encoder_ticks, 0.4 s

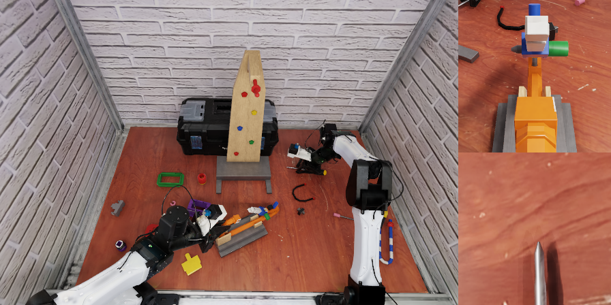R joints -1 141 117 -59 -29 -77, 506 -237 16, 12 49 -86, 97 -24 0, 27. L joints -36 52 17 10 25 11, 200 71 141, 42 -83 -38, -89 -45 1, 16. Camera -116 65 887, 63 -1 -78, 1 -100 1
2032,3649,3377,1378,1713,1178,27,1643,2637,2244,2159,2331,2173,16

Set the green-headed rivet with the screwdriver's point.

2032,3649,3380,1381,1718,1179,24,1643,2637,2244,2159,2331,2173,9
